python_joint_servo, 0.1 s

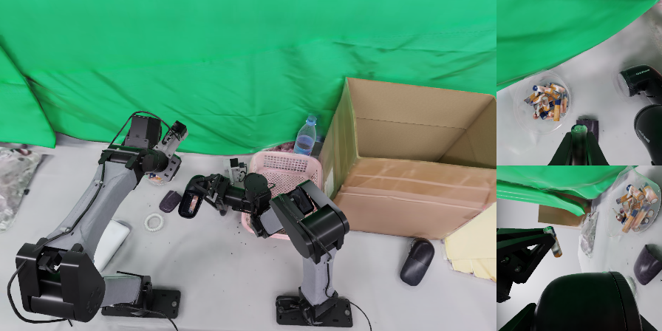R joints 33 109 34 71 -42 79, 292 102 138, 25 97 -5, 12 -8 -99, 77. L joints -7 76 65 -44 5 22, 344 182 185, 55 -13 -83, -45 -88 -16, 13. Camera -109 -40 877, 55 0 -84, 4 -100 2
right.servo_j([0.576, 1.901, 0.600, 1.239, -0.739, 1.379])
right.gripper.move(0.077)
left.servo_j([-0.118, 1.327, 1.130, -0.765, 0.079, 0.385])
left.gripper.move(0.013)

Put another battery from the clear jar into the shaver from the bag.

right.gripper.move(0.036)
left.servo_j([-0.220, 1.188, 1.145, -0.958, 0.028, 0.115])
left.gripper.move(0.000)
